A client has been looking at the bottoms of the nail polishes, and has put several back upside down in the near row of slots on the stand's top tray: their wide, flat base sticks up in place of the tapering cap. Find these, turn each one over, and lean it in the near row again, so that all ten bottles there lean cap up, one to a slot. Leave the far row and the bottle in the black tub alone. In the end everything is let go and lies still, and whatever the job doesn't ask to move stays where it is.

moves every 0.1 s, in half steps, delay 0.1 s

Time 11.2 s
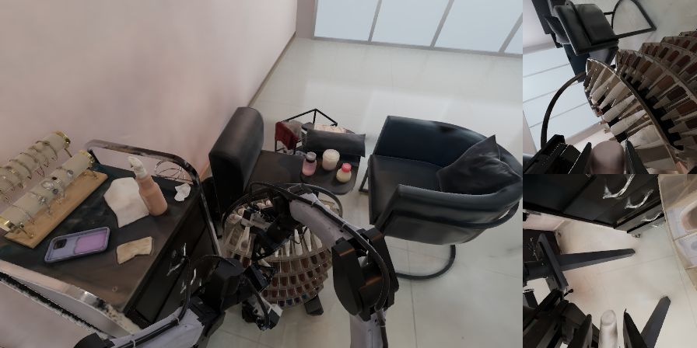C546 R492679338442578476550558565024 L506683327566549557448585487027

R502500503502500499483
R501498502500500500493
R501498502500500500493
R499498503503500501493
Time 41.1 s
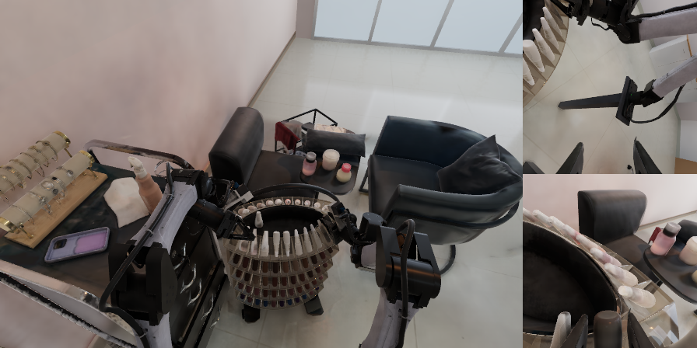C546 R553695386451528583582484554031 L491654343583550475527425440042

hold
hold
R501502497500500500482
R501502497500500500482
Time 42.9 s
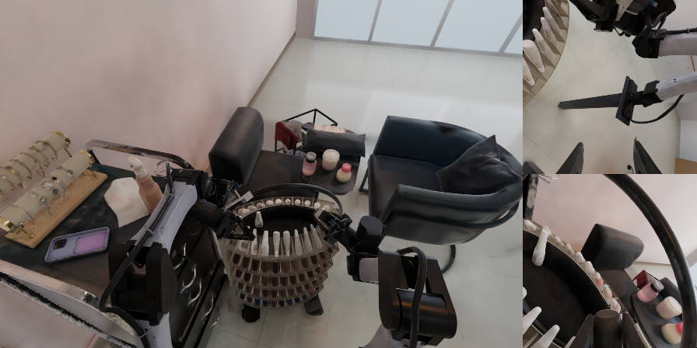C546 R538675373438510577560443556022 L491654343583550475527425440042

R344458408599436436490
R353458395606438443490
R360462384610438450490
R373464375613442457490
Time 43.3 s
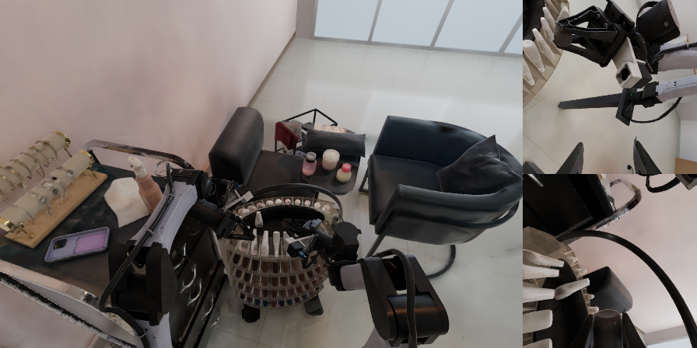C546 R512671359415501552520408534022 L491654343583550475527425440042

R383464368616444465490
R409468378605452474490
R428470389594460484490
R455474420573474491490
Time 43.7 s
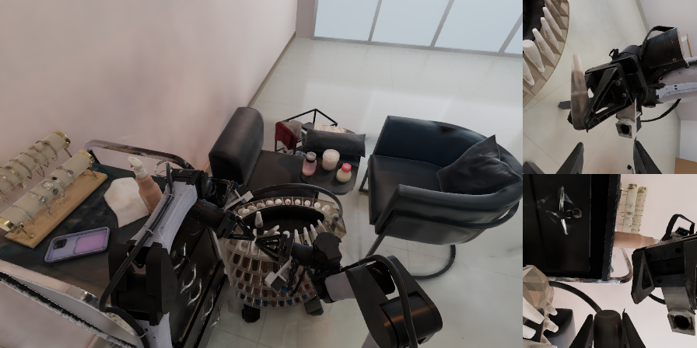C546 R494668341403496523500401486022 L491654343583550475527425440042

R471480440554482496490
R487482465535492499490
R495484477523496499490
R499486484514498500490
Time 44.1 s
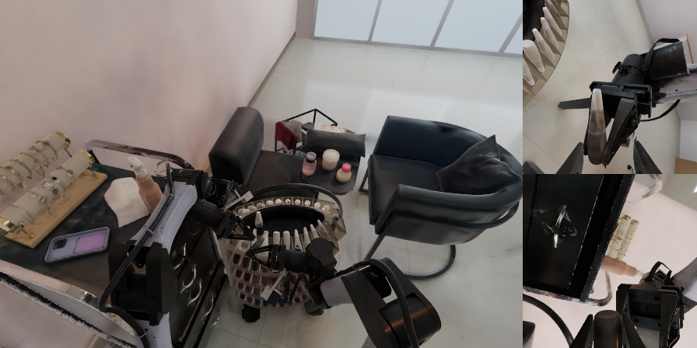C546 R489667334401496512500407463022 L491654343583550475527425440042

R499486484513498501490
R498488487508498502490
R498488487508500502490
R499488491506500501490
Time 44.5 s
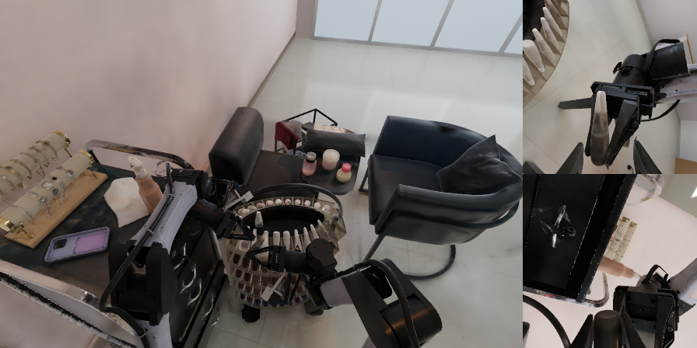C546 R489667333401495510500408460022 L491654343583550475527425440042

R499490496
R500496500
hold
hold
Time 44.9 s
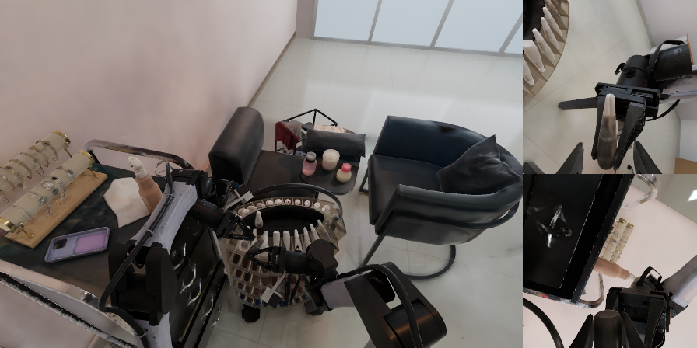C546 R489665332401495510501409458022 L491654343583550475527425440042

hold
L516502502503500498500
L529506505505500497500
L543508503505500492500
L552508492501500490500
L546506487497498492491
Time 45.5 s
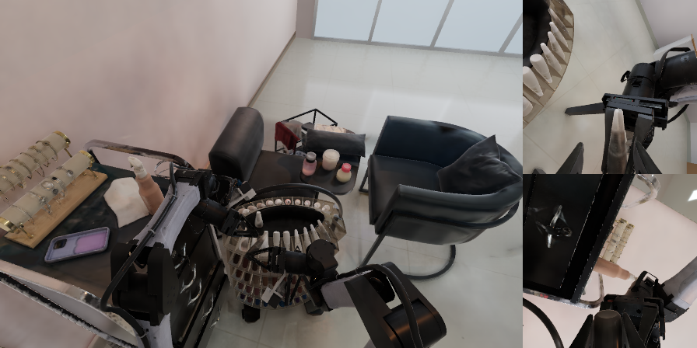C546 R489665332401495510501409458022 L494656347584551479526429435042

L536496481496498493491
L520486480497498495489
R499496498 L514486477497500495493
R499496498 L510490479
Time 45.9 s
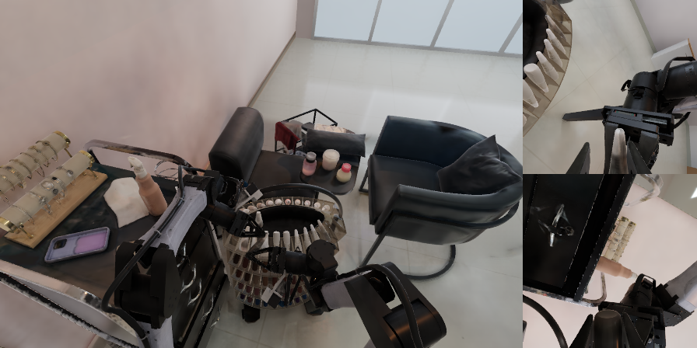C546 R489666333401495511500409459022 L498658347585548480526428436029

R499496498 L509492480
R499496498 L509492480
L509492480
L506490484502502499493
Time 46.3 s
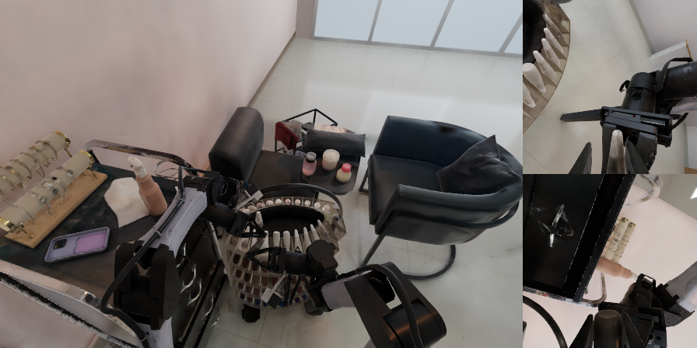C546 R489666332401495511500409459022 L499658347586547479525427437027

L503488491503502498493
L501492494
hold
hold
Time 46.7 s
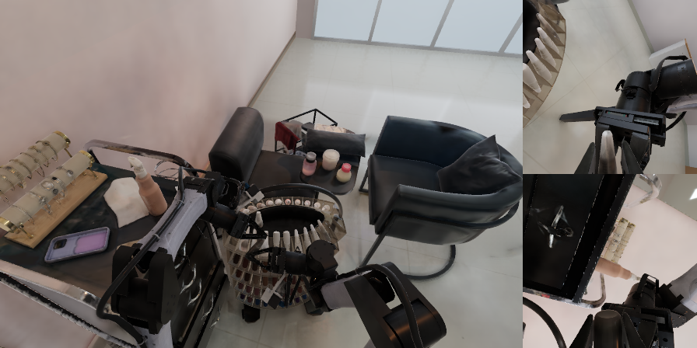C546 R489666332401495510500409459022 L500657345586547479524427436021

hold
L500500500500500500487
L500500500500500500487
L500500500500500500495
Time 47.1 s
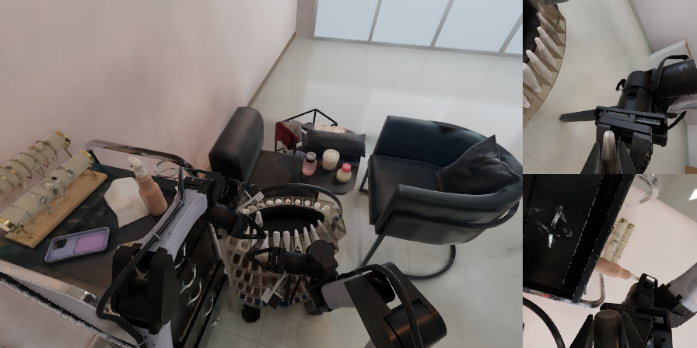C546 R489666332401495510500409458022 L500657345586547479524427436013

hold
hold
L500498500500500500504
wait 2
R499500503500500500517
R501500502500500500517
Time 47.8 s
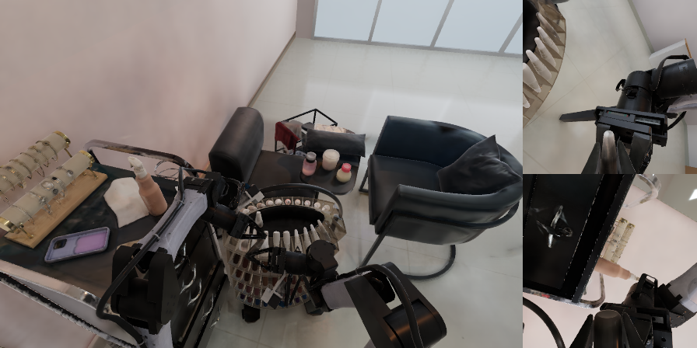C546 R489666332401495510500409458024 L500657345586547479524427436013

R501500502500500500512
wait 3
R514500503
R527502504
R555512504494504499500
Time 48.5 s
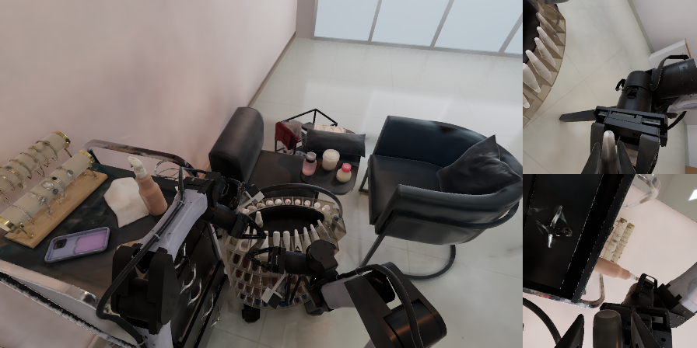C546 R489665332401495510501409458038 L500657345586547479524427436013

R578524502486506497500
R598560510457518492500 L509508503503500508500
R605590518431526490500 L518516505505502516500
R612610515412534493525 L541530519517500537500
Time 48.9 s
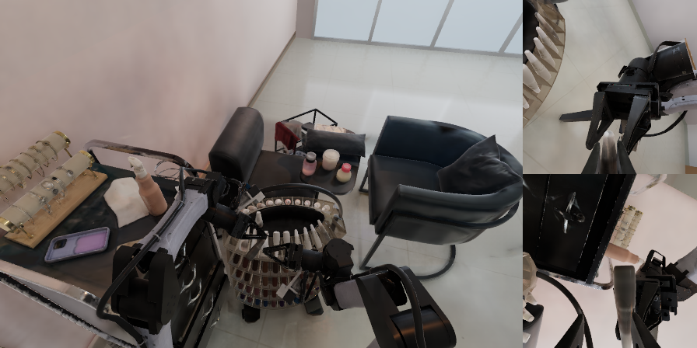C546 R503670337402499521494405469038 L501657345585548478524428435013

R614614507407540496525 L557542537528494554500
R615614482401544505512 L585548561539474568500
R612608463399546511500 L596554581544454574500
R600598437399548521500 L603558595545424569500
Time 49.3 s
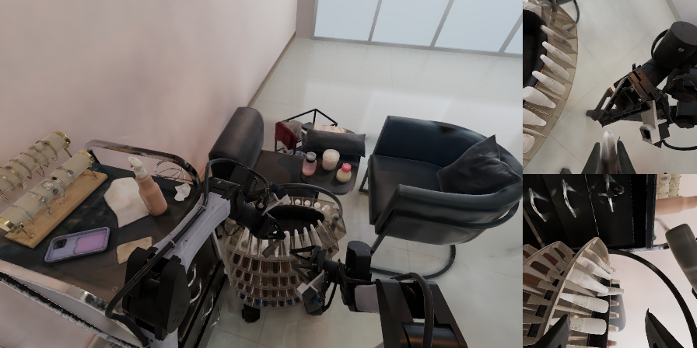C546 R523689338410520540492405529062 L516662348572568489536449422013

R586584423404548525500 L601562611548402559500
R558562421418542527500 L596580619546380537500
R540546426432536528500 L590588627549368520500
R521530444454524521500 L582578626551360493500
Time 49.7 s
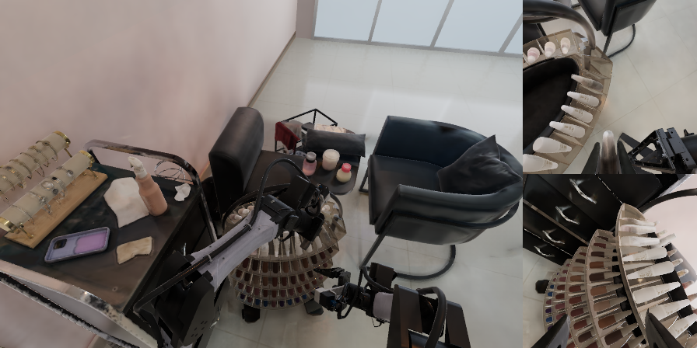C546 R537700327420534549518436574062 L542666358554578533569481430013

R508520457468516516500 L579560625556358473500
R499512469482508509500 L561548608559364452500
R495510477490504507500 L546542592562370441500
R492510481493502504500 L502552568546396453500
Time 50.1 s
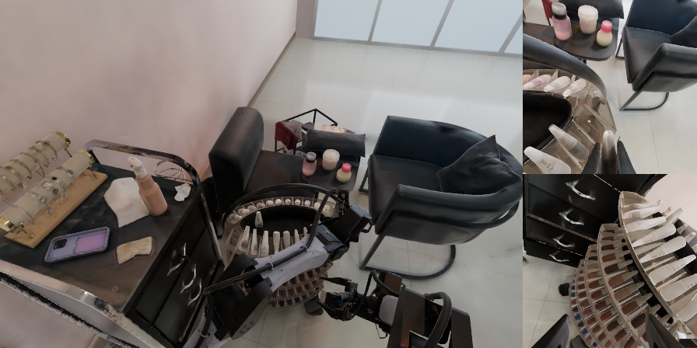C546 R540702323422536551529449581062 L564676372533554577594480474013

R491510479492502505500 L469558556534418468500
R491510479492502505500 L448544548521442484500
R491510479492502505500 L447526547515458490500
R495506484493502504500 L456514536511470495500
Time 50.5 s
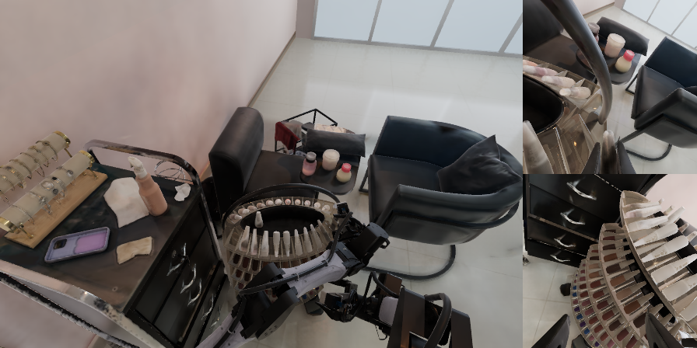C546 R540703322422537550529450582062 L567684376513539591594467501013

R497502492 L463512531509478499500
L469518525507482500500
R498500497 L473524520506484501500
L473526520505484504500
